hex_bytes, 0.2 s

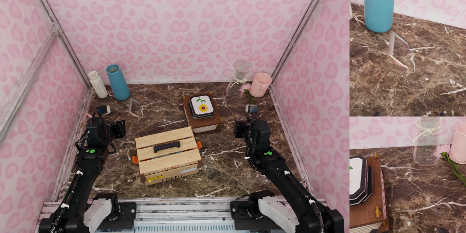R 284 737 469, -1 39 92, 100 4 -1, 50. L -265 737 461, 11 50 86, 97 -24 2, 50. Camera 940, -2 83 55, 100 2 0

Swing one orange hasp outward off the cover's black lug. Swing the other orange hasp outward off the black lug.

7CD7567D98AB71881A73372882B6F77F6704779741
